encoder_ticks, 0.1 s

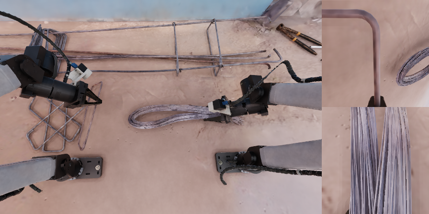R joints -6 96 30 -35 -53 -101, 184 -193 20, -3 80 -59, 100 2 -2, 42. L joints 3 86 50 -58 39 3, 227 215 84, -3 -63 -78, 2 -78 63, 5. Camera 59 8 567, 28 -3 -96, -3 -100 3
1985,3138,2394,1649,1447,894,42,2078,3026,2622,1386,2486,2083,5

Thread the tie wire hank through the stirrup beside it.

1989,3136,2393,1651,1345,896,0,2076,3016,2624,1382,2509,2082,0
